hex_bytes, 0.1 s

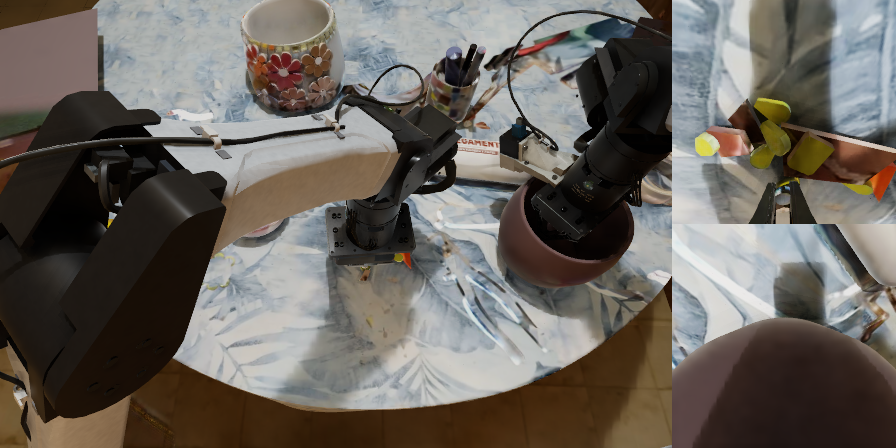R 273 494 252, 0 100 0, 79 0 61, 27. L 32 538 227, -2 100 -2, 100 2 7, 10. Camera 556, -1 89 46, 100 1 0

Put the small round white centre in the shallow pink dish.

80780A7DE7F380F806B85800800800800800800FFF
